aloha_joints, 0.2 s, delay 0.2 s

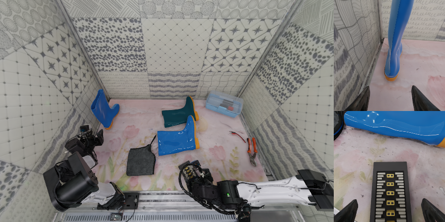R joints 88 63 25 -25 36 53, 107 -85 65, 59 33 -73, 45 -89 -4, 92. L joints 43 88 26 43 36 12, 337 494 127, 96 10 -28, 10 -99 1, 61. Camera -43 64 801, 63 -1 -77, 0 -100 1
[0.756, 1.536, 0.445, 0.746, 0.628, 0.209, 0.66, 1.529, 1.104, 0.437, -0.431, 0.633, 0.918, 1.00]

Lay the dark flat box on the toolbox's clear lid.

[0.756, 1.537, 0.447, 0.746, 0.628, 0.209, 0.68, 1.576, 1.135, 0.390, -0.357, 0.686, 0.958, 1.00]
